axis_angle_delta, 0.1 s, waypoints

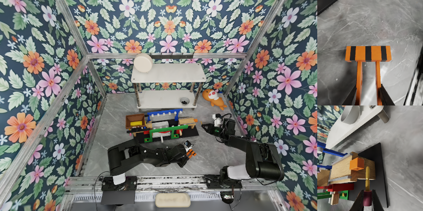R 338 -251 91, 67 53 -52, 6 -73 -68, 12. L 137 -101 47, 22 -69 -69, -80 -53 28, 30. Camera -125 84 908, 63 -1 -78, -2 -100 0

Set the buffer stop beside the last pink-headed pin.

right position: -1.1 2.7 -0.3; rotation: 0.76 0.08 0.65 3.7; gripper: 0.0
left position: 0.4 -0.5 2.9; rotation: -1.00 -0.06 0.05 9.5; gripper: 1.5
